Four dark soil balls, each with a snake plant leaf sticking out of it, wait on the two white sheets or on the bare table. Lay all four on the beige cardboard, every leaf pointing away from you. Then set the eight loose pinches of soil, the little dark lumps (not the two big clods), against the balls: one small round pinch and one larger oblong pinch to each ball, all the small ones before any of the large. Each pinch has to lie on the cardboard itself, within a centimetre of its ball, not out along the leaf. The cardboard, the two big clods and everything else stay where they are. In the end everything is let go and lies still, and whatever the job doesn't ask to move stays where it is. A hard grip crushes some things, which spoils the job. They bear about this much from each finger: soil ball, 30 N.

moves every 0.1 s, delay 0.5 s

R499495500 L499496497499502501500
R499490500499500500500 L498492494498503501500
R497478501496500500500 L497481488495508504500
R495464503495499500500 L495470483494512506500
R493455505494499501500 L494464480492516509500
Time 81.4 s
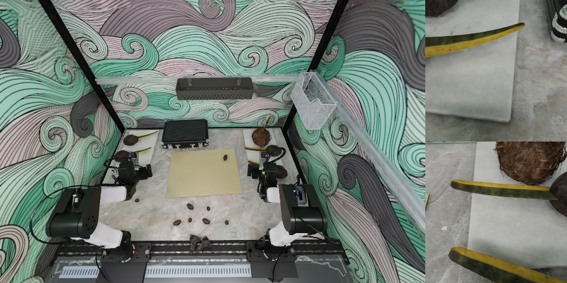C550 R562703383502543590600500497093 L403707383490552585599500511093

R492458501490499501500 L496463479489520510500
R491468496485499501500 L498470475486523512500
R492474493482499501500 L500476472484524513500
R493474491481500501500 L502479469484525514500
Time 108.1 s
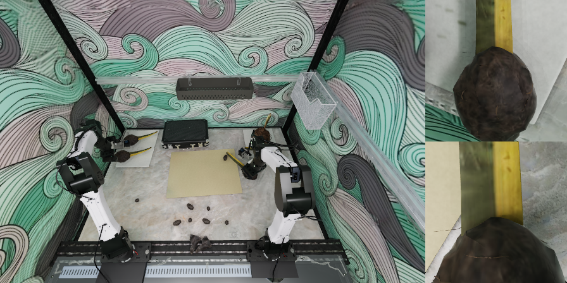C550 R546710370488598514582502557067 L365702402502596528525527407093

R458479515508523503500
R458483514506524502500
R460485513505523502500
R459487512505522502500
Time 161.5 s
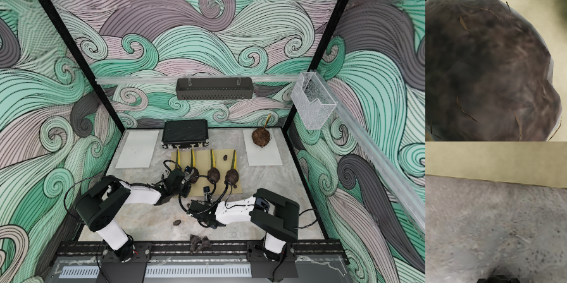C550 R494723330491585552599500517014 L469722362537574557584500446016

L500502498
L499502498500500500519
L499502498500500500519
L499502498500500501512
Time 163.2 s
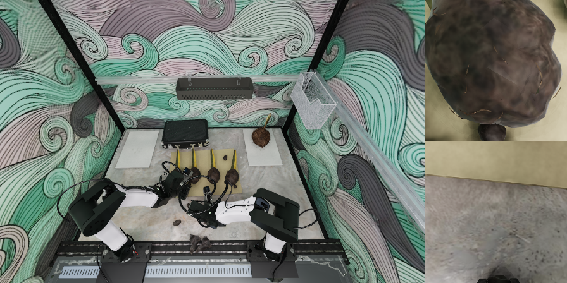C550 R494723330491585552599500517014 L467717358538572558584500445034

R508464511504493502500 L454499479493497504506
R518470518505488501500 L456500479493498505506
R526479524507483500500 L456501479493499505506
R528487525508479499500 L457501478493500505500
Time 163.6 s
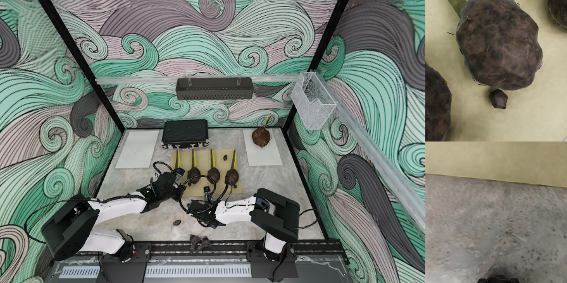C550 R495721330492586551599499517014 L459709353536572559586500448034

R523491526509475500500 L457502477493500504500
R518490529510473503500 L458503476492501504500
R512493531511472504500 L459503475492501504505
R506495533511472505500 L461503474491502503505
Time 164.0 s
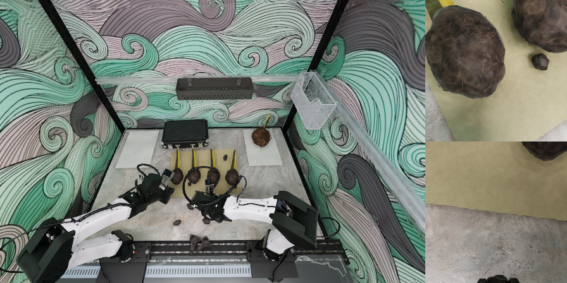C550 R499709336486582555597502522014 L444707349530575559589500455040

R493502525509476505500 L462503472491503503506
R483506519508480505500 L463502472492504502500
R478511512506484504500 L466500473493505501500
R482507507505489504500 L469498476494506501500
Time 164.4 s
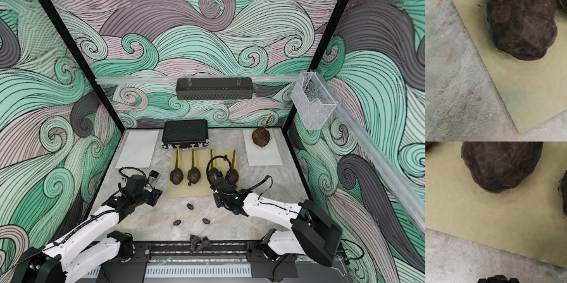C550 R512708346477580556593500538014 L429706345524577559592501461044

R487500505505493504500 L474495479496507500500
R491496504504496504500 L479491485498508500500
R494497503503498504500 L484490488499509499500
R495499502502498503500 L495491492500509498500
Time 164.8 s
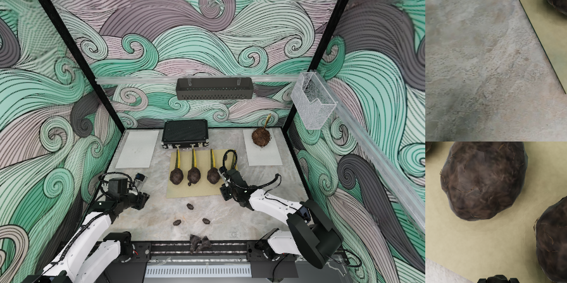C550 R512710353467577555585499553014 L413707339517582555595501468049

R495499502502499503500 L499495497501508498506
R496500501502499502500 L501498501502507498506
R498501500 L498500502502505498500
R499501500 L496499503502503499500
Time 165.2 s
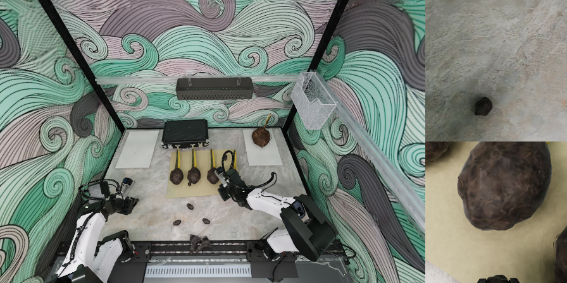C550 R510711353463575555582499557014 L402708334515585551596501471049

R499501500 L497498504503503499500
L500499506504503499500
L503501506504503499500
L505502506503503498500
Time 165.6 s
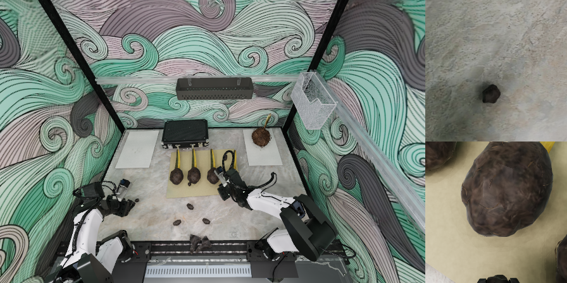C550 R510710354461573556582500557014 L400710333517586548594500467054

L506502504503502498500
L505499504502502498500
L505497502502502498500
L504496502502501498500
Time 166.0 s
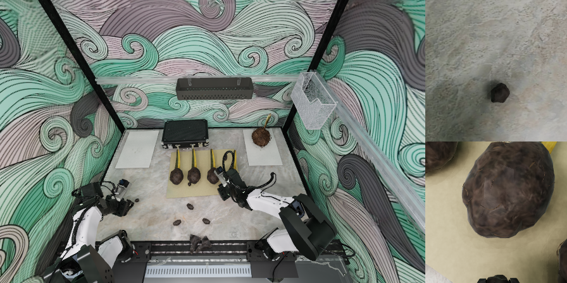C550 R509710354461573556582500557014 L398711334516586548594501467054

L505496501502501498500
L505496501502501498500
L505496500502501497500
L504497500
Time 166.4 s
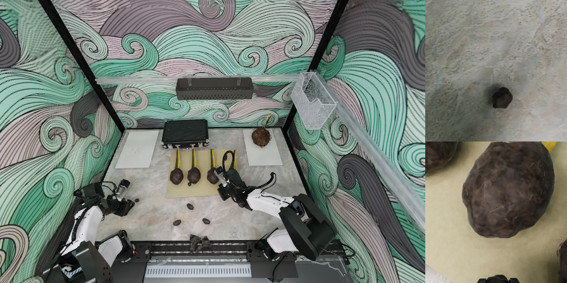C550 R509710354461573556582500557014 L399713335517586548594501466054

L503498499
L502500499
L501500498
hold
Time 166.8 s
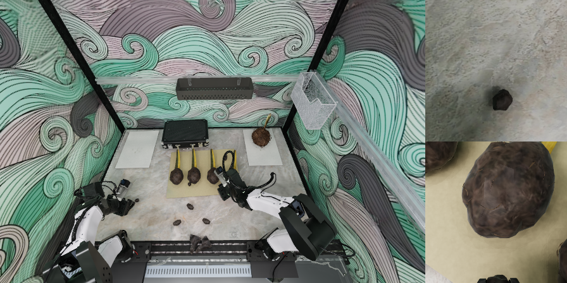C550 R509710354461573556582500557014 L399712335517585549594501465054

hold
hold
hold
hold
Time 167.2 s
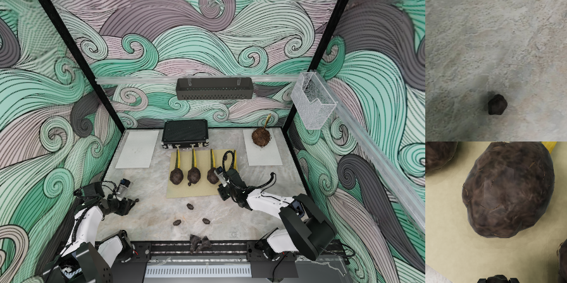C550 R509710354461573556582500557014 L400711336519584550593500464054

hold
hold
R499504502 L500503503
R498508505 L501507505
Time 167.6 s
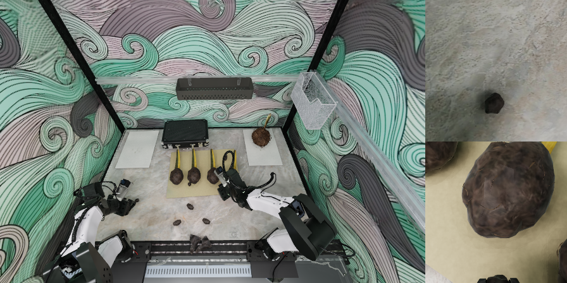C550 R509710354461573556582500557014 L400712335520585549594499465054

R495513509 L503513509
R492514513 L503517511
R491510515503500502500 L503519512
R490506517504500503500 L500516513501498503500
R490501517505500504500 L498514514502497503500
R489499517505500504500 L497512514502497504500
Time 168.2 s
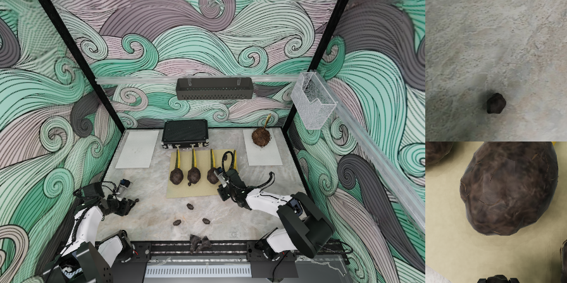C550 R509714354462575554582500557014 L400712336520584550593499464054

R489497517505500504500 L496512513502497503500
R489496516505500504500 L497511512501497503500
R491497514504500503500 L497509510501497503500
R492498512503500502500 L498509509501498503500
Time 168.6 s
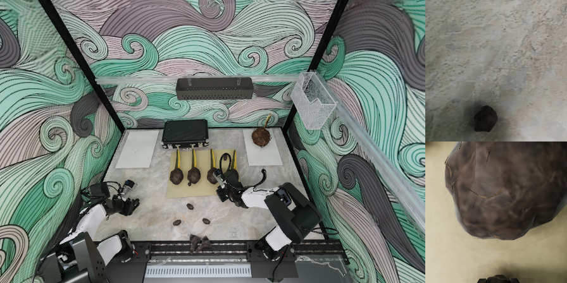C550 R508721356463577552582500557014 L403718338522585548593497462054

R494498510502500502500 L497507507501498502500
R495498509 L497505505501498502500
R495498507 L497503503501498502495
R496498507 L497503502501498502495
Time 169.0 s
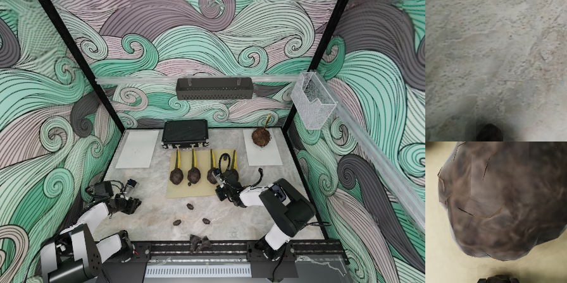C550 R507721358462575554582500557014 L403721340521585548593497463054

R496498507 L498503501500498502490
R496498507 L498502501500498502490
R496498506 L498502501500498502490
R497498505 L499501501500499501490
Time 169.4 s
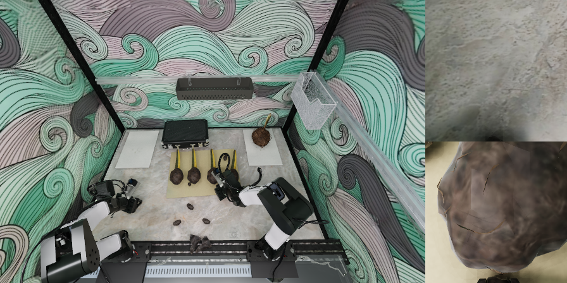C550 R506721359462574555582500557014 L403722341521585549593498463053

R498498504 L499501501500499501490
R499498502 L499500501500500500490
R499498501 L500500500500500500490
R500498501 L500500499500500500490
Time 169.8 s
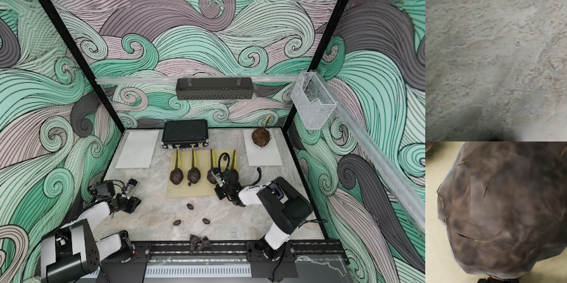C550 R506721360461574555582500557014 L403723342519585549593499464039

R500498501 L500501499500500500490
L500500500500500500490
L500500499500500500491
L501500499500500500492
